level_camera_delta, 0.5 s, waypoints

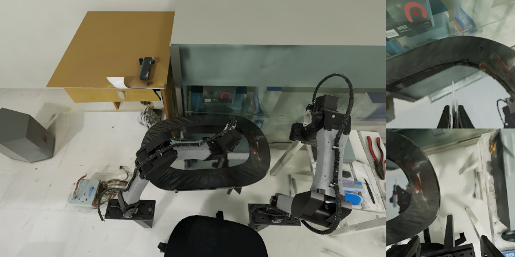R 406 730 414, 9 95 31, 96 0 -27, 64. L 157 891 527, 33 59 74, 90 4 -43, 11. Camera 977, -1 84 54, 100 2 0

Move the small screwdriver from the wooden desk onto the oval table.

R500500500500500500501 L534554498504498495489
